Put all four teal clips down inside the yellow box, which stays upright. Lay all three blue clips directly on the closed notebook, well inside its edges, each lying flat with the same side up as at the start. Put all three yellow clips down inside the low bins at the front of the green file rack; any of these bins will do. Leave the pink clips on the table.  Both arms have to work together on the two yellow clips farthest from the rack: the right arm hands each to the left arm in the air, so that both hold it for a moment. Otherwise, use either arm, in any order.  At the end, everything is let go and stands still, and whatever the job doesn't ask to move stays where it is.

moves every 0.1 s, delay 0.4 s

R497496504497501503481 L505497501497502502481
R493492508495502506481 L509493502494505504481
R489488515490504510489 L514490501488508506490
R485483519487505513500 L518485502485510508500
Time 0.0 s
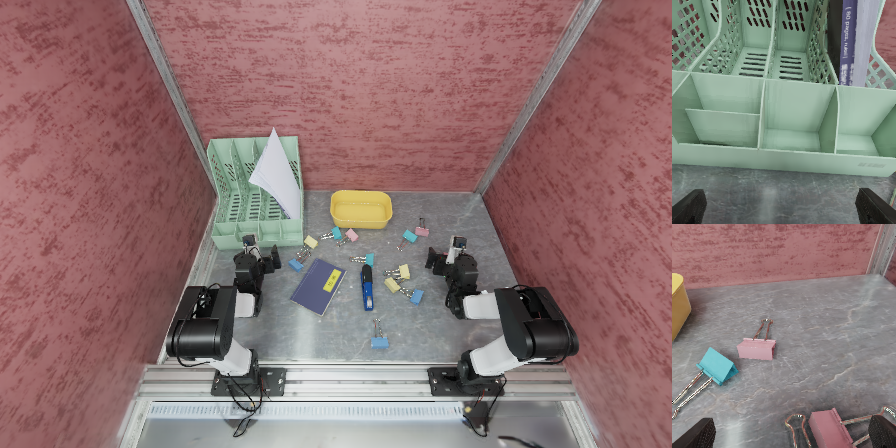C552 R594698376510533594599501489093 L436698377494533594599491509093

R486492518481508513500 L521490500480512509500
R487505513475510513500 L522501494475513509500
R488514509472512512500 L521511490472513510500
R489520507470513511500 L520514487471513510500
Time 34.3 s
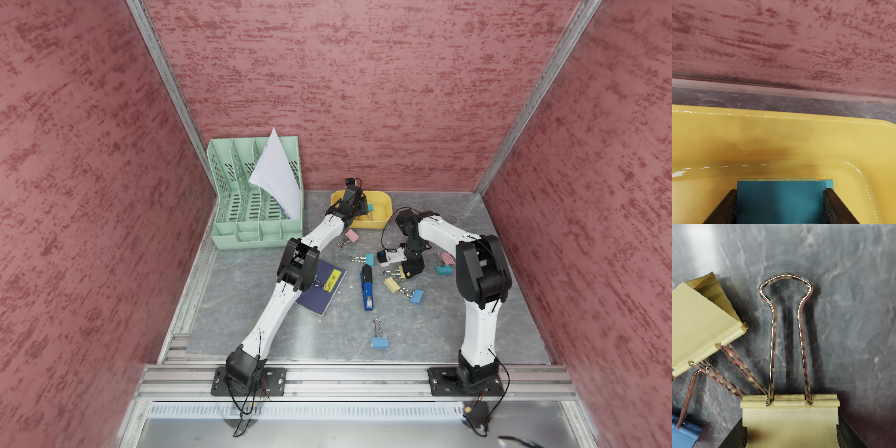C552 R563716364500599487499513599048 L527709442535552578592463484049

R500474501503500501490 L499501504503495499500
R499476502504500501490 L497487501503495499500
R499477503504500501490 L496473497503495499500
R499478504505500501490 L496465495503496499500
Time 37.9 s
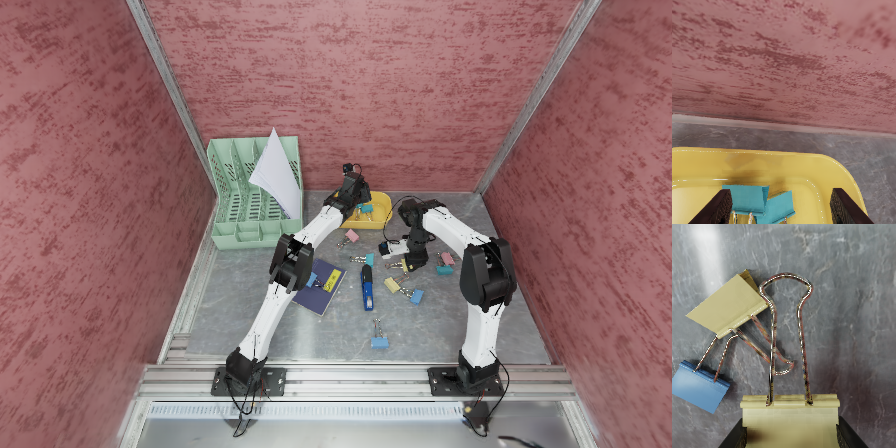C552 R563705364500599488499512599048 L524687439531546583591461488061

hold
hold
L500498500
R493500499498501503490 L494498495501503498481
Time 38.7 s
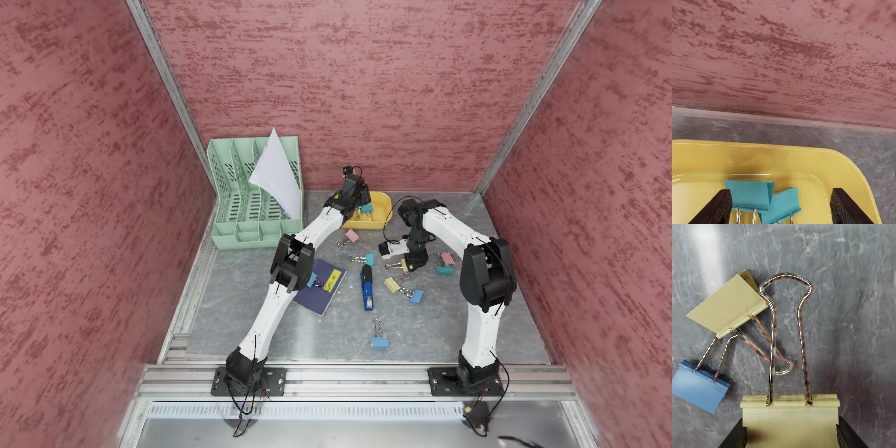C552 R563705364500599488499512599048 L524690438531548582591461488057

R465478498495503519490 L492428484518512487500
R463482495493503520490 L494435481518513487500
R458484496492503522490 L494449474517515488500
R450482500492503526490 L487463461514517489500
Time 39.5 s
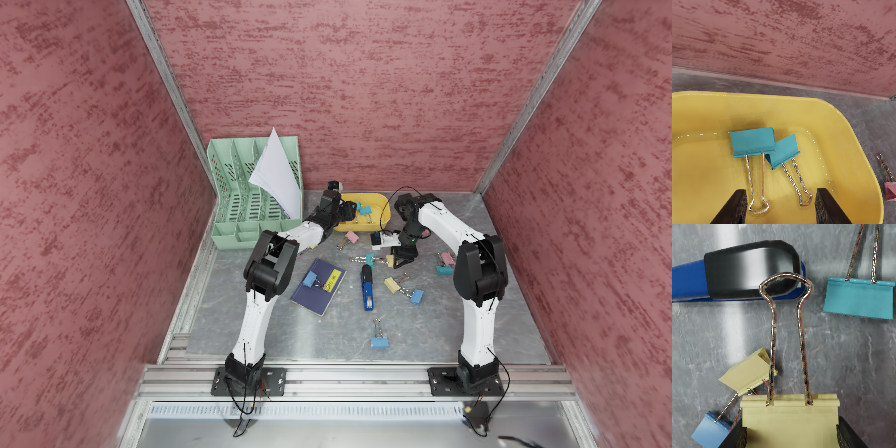C552 R548701365473594480499521598048 L514694421551543574582450473043

R445477502492500531490 L488455456520519490500
R446477502492500530490 L487459455520519491500
R452478502492500528490 L486462454520519492500
R456478502493499526490 L486464453521519492500
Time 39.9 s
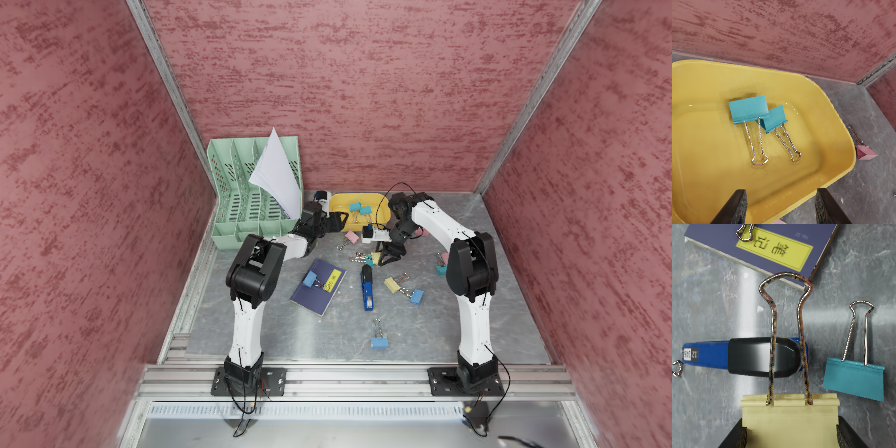C552 R534699366451583474495528596048 L507692409564534569573444460043

R462479502494499523490 L485466452521519493500
R467480502494499521490 L486467450521519494500
R472481501495499518490 L486468450521518496500
R475482501495499516490 L486470450522518497500
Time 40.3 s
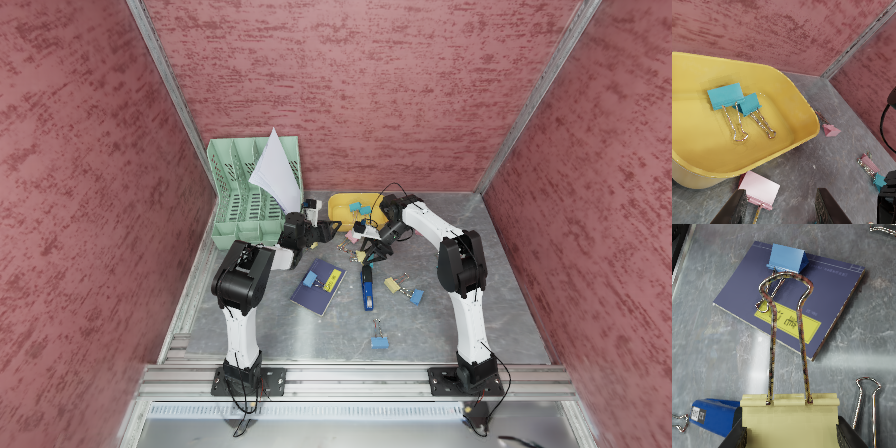C552 R521697366433567467487533593048 L501689397576522562561442446043

R478482501496500514490 L488473454521516498500
R480483501496500513490 L489477457520515499500
R482484501497500512490 L491479461518513500500
R483484502497499512490 L492480464517512500500
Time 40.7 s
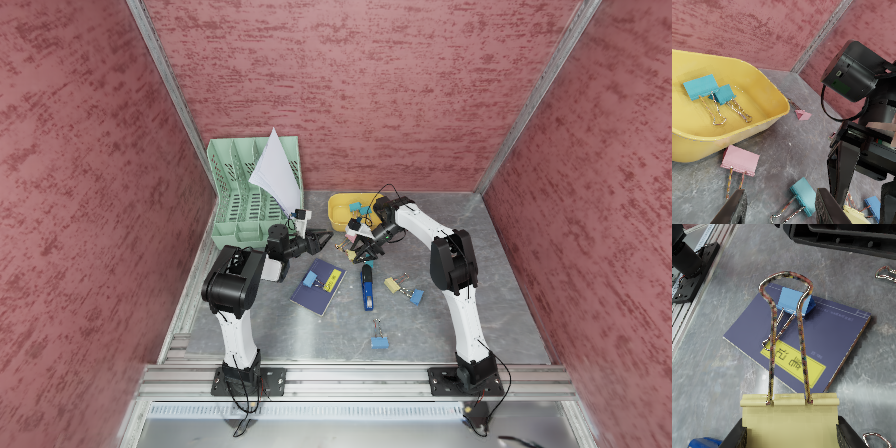C552 R513696366425554463481536591048 L495687385585511552548444433043

R484483503498499512490 L493481469515510500500
R485481503498500512490 L494483472514509501500
R487480501498500511490 L495485476512508501500
R487479501499499511490 L496488479511507501500
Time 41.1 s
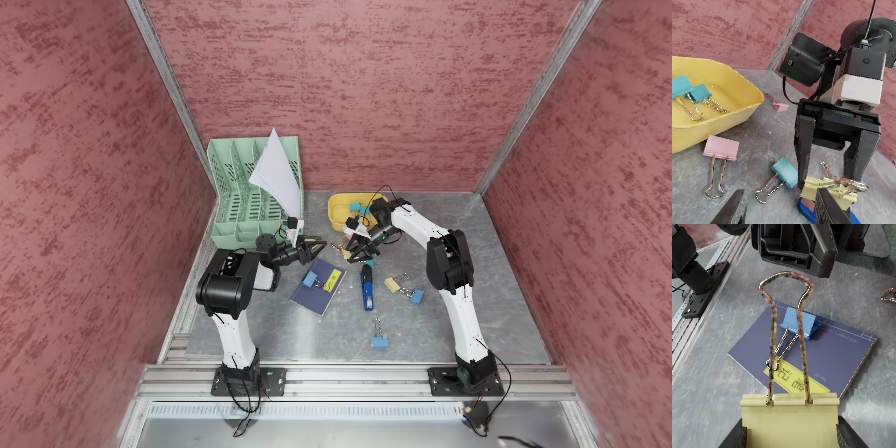C552 R509695365421547460478538590048 L490685376590503543539450423043

R488481502499499510490 L497489482510505501500
R490484502499500508490 L498492484508504501500
R493486500499500507490 L502494486507504501500
R495488499499500506490 L505494488506504501500
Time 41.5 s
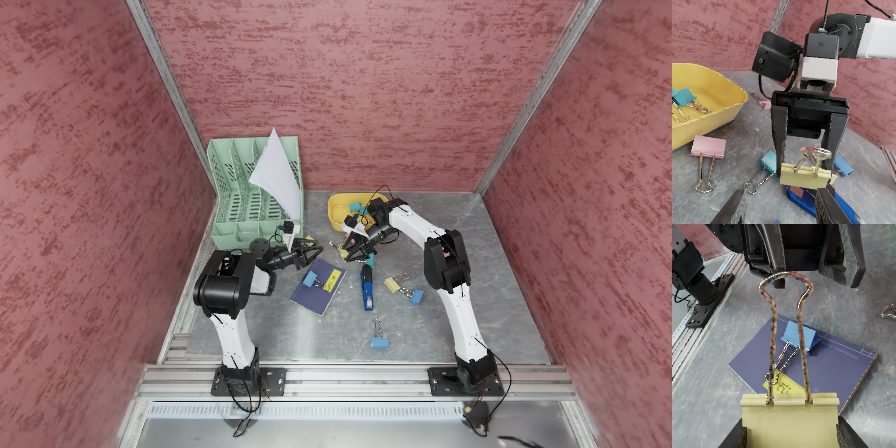C552 R506694366419542460475538589048 L488684371593500537533455417043

R495488499499500505490 L507495488505503501500
R495489499499500505490 L506496489504503501500
R496490499499500504490 L508495490505503501500
R497492500500500503490 L509494492505502501500
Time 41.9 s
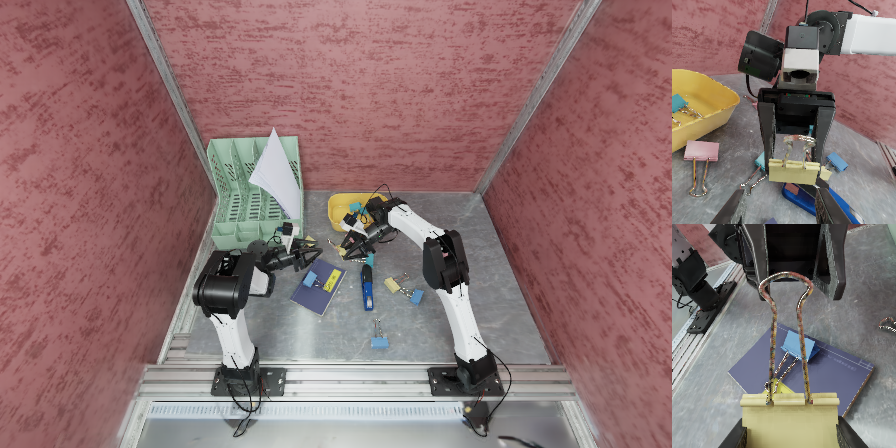C552 R505692367417539460474537589048 L488682369594498534530459414043

R498494500 L507494493505502501500
R499495501 L504495494504501501500
R500496501 L501495495504500501500
R500496501 L501494495504500501500
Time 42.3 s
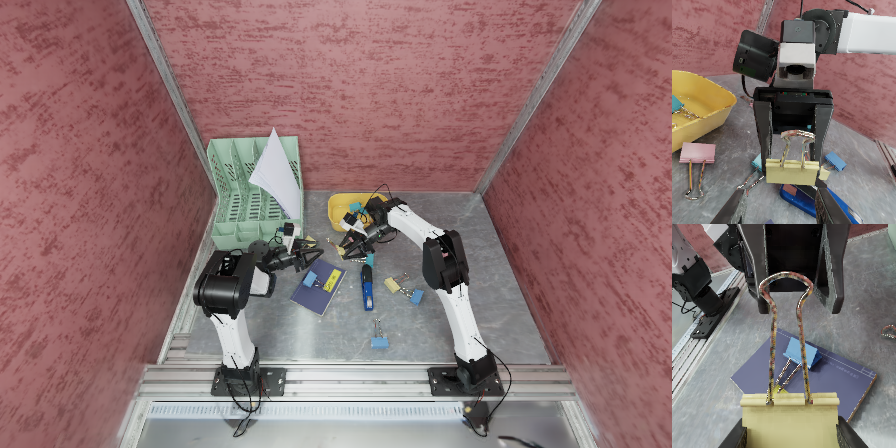C552 R504691366416536459473537589048 L490682368594498533529460413043

R500497501 L501495495504500500500
R500497501 L501495495504500500500
R500497501 L501495495503500500500
R500497501 L501496496
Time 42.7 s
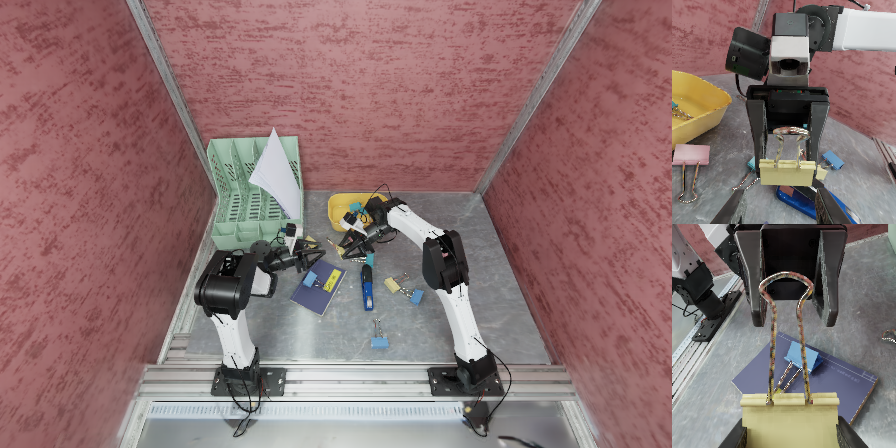C552 R504690366416535459472537589048 L491682367595498531528460413043

R500497500 L500495497
L500496499
L500498499
hold
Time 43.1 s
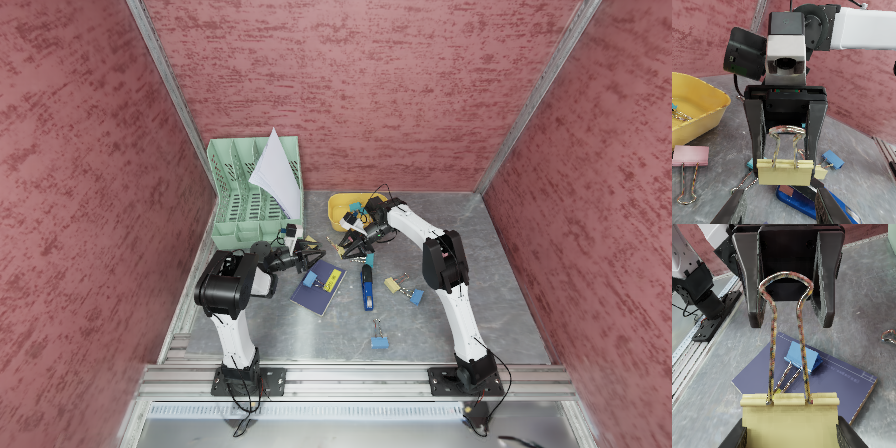C552 R503690367416535459472537589048 L491682367595498531528462412043

hold
hold
hold
L505497505
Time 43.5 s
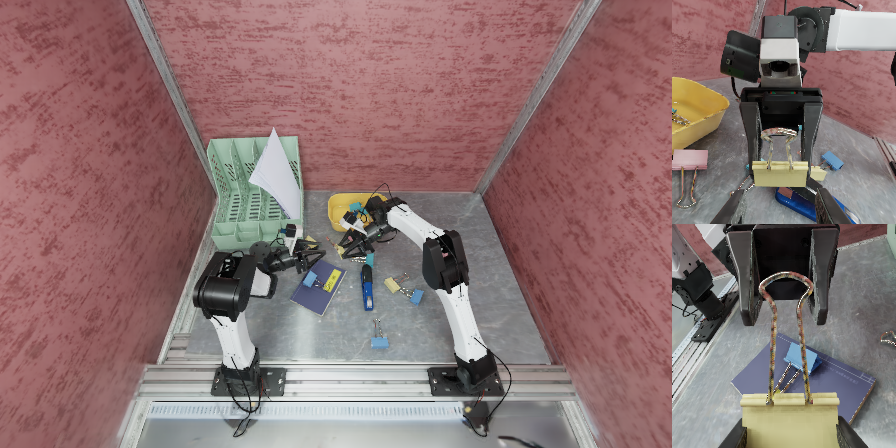C552 R503690367416535459472537589048 L491681366595497531528463411043

L509494510
L508494510
L509494512
L509496510500499499500
L511497510
R501502500 L508498509
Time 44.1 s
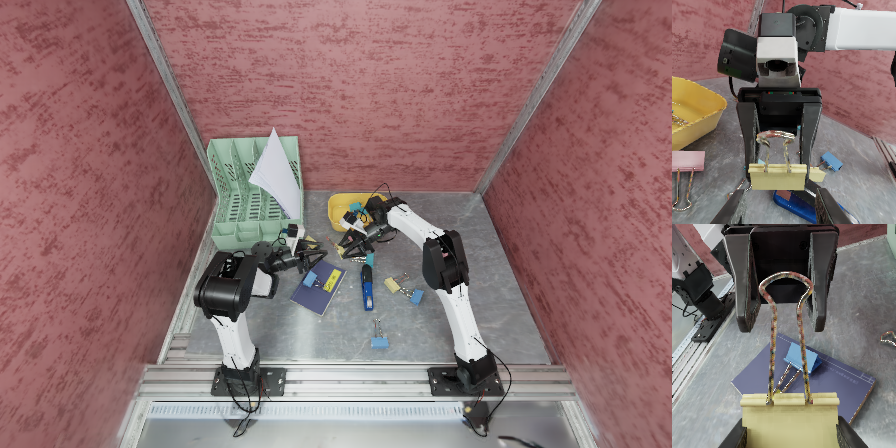C552 R503689367416535459472536589048 L493680367595497530527464411043

R501503500 L507501509
R501503500 L507503508
R501502500 L508504508
R501503500 L507505508
